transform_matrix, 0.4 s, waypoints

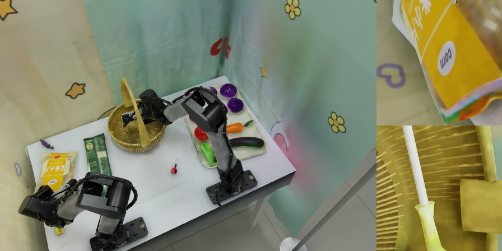R 476 -19 75, 76 29 -58, 62 -8 78, 23. L 238 418 81, 82 16 -55, -50 -26 -83, 60. Camera -417 143 1164, 54 -24 -81, -42 -91 -1
right matrix: -0.178 0.620 0.764 0.476 0.953 -0.084 0.291 -0.019 0.245 0.780 -0.576 0.075; gripper: 0.023
left matrix: 0.272 -0.499 0.823 0.238 -0.952 -0.262 0.156 0.418 0.138 -0.826 -0.547 0.081; gripper: 0.060

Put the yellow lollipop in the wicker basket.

right matrix: -0.165 0.608 0.777 0.488 0.955 -0.099 0.280 -0.015 0.247 0.788 -0.564 0.053; gripper: 0.018
left matrix: 0.272 -0.499 0.823 0.238 -0.952 -0.265 0.154 0.418 0.141 -0.825 -0.547 0.081; gripper: 0.061
